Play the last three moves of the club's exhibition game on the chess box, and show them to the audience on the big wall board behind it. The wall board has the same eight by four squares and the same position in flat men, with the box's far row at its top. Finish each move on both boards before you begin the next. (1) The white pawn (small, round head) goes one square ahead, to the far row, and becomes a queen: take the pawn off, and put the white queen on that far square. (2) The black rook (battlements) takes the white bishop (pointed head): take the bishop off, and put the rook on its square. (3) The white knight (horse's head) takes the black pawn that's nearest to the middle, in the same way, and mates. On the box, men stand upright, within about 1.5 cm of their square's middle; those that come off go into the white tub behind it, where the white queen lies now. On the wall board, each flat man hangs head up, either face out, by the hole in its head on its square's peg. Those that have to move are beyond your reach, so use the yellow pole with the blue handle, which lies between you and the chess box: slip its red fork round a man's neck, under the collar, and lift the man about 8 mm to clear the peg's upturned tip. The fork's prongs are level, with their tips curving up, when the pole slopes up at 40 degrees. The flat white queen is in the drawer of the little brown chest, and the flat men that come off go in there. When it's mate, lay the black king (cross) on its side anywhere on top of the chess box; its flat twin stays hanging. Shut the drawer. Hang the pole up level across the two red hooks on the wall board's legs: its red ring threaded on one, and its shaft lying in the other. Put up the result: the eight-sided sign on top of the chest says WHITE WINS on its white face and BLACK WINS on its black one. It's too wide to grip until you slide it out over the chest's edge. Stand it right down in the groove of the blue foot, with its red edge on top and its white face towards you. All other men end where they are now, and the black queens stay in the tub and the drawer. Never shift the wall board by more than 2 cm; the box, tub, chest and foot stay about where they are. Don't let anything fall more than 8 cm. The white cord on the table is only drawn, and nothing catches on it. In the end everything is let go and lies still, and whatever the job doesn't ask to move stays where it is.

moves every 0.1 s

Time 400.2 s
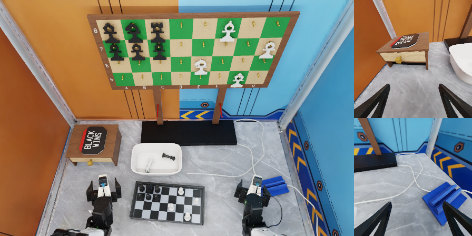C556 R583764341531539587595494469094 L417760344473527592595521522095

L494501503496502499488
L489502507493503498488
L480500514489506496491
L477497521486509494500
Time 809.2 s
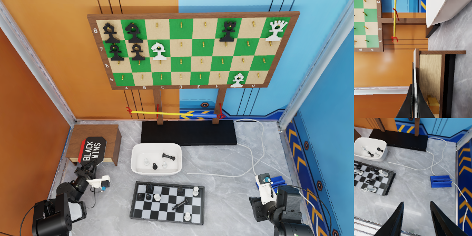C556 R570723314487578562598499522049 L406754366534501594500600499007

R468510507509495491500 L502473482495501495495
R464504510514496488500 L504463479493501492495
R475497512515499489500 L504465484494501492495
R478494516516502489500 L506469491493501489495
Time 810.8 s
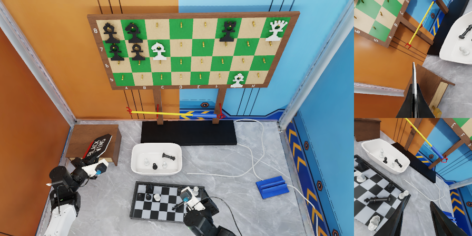C556 R518735322493544590580448531049 L417727362538520590544582463007

R474486512518503502500 L510476496491498488495
R471485512518503503500 L513474496488497485495
R462486512518502504500 L517469496488497484495
R458486512518502505500 L517467495488497484495
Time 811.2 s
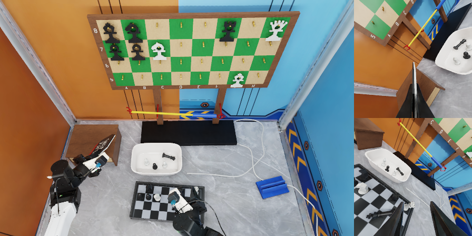C556 R508737325493532594578443525049 L422723362539526588556569454007

R464479511517502507500 L513473494490497486495
R462475512517503510500 L511478494489496487495
R459474512517503511500 L511480494489496488495
R454479511517503511500 L513477494490497488495
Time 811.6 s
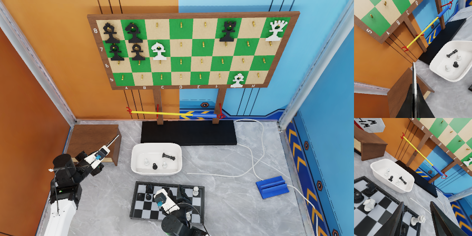C556 R495737328491520598580443519049 L425720362540533585565555448007

R467483508513502508500 L509477494494497491495
R469484507512503509500 L509480494493497491495
R467482508512503511500 L510481495491497490495
R459485509512503512500 L513479496491497489495
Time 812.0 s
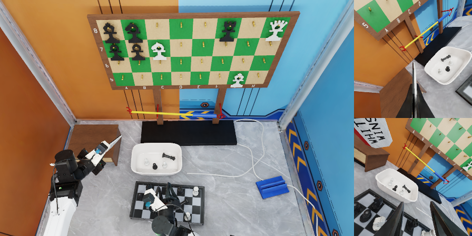C556 R484737331491510599583446513049 L429717362541538582572542444007

R460490506511502510500 L516477497489495487495
R465491505510502509500 L518482496485494485495
R480488504508502507500 L519485496481493484495
R492486504505503505500 L519487496480492484495
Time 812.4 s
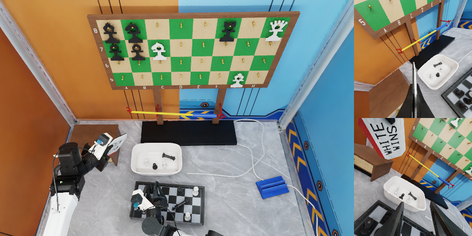C556 R474738333490502599585449510049 L435711362543544578579524443007

R500486502503503504500 L518490495479491484495
R500488502502502504500 L519492493478490484495
R500490502502502503500 L519494493477490485495
R500490501502502503500 L519494493477489485495
